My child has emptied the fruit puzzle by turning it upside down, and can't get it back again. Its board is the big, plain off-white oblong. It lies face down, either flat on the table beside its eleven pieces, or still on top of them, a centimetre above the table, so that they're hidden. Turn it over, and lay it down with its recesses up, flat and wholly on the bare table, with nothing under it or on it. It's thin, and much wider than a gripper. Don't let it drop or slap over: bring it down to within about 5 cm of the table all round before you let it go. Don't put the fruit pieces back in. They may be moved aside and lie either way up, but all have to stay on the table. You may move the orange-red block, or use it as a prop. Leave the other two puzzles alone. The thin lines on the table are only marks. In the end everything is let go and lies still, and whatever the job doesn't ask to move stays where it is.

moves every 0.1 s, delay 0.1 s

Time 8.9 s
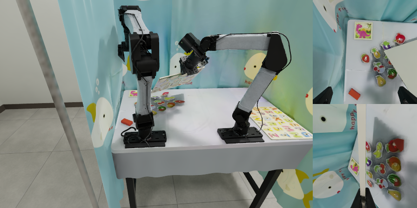C530 R539579464479572566532569435006 L472562463496587549600500509095

R545472499494514501495
R529479500496511503495
R527478502498512506495
R530476503499514508495
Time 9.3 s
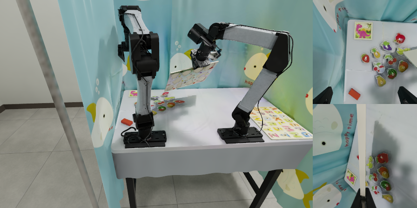C530 R554573463491579561530560426006 L472562463496587549600500509095

R537472505499516509495
R527473505501514509495
R527476504502514509495
R529480504501514509495
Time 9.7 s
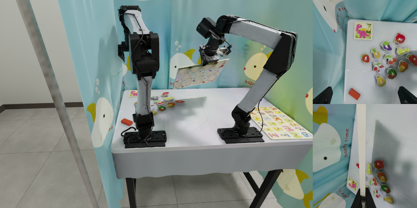C530 R566567463497582557520556420006 L472562463496587549600500509095

R535480505501516510495
R527480506503514509495
R511483505505488494495
R498487506507465479495
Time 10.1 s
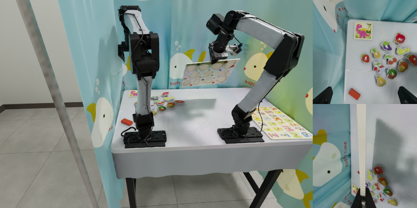C530 R577565462501584554512553416006 L472562463496587549600500509095

R494489509508448467495
R495488510509440462495
R495488511509436459495
R494488511509434458495
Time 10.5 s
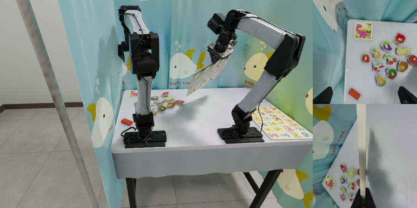C530 R577565462500585553564541435006 L472562463496587549600500509095

R494488511510433458495
R494487512510432457495
R494487512510432457495
R494487512510432457495
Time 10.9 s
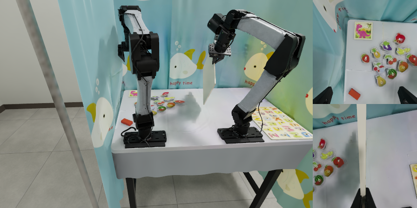C530 R578565461498585553600504497006 L472562463496587549600500509095

R494487512510432458495
R493487513510432458495
R493487513510433458495
R493487513510433458495
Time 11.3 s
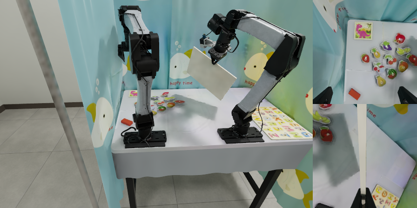C530 R578566461497586551570465562006 L472562463496587549600500509095

R504494520510450469495
R515501528511467480495
R524508535511481490495
R516504531511489496495
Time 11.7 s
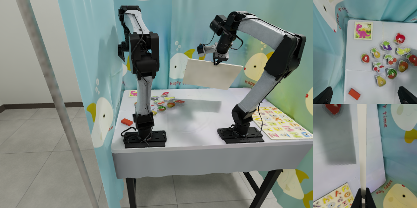C530 R585569464500587549515451586006 L472562463496587549600500509095

R510504533513490499495
R508507534515490501495
R514513536516492501495
R510504533515495502495
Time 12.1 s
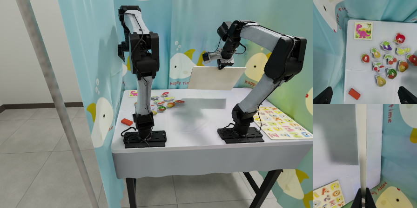C530 R593578468500586550504450586006 L472562463496587549600500509095

R506504533518494502495
R505508534520494503495
R508518532521495502495
R506506530519497503495
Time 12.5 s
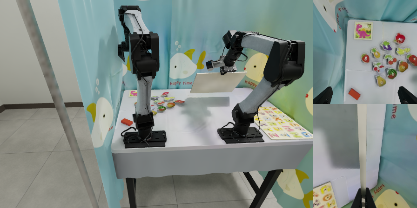C530 R598588470499584554497446584006 L472562463496587549600500509095

R500504529523498504495
R496506529526499505495
R497517524526500505495
R498521519526501505495
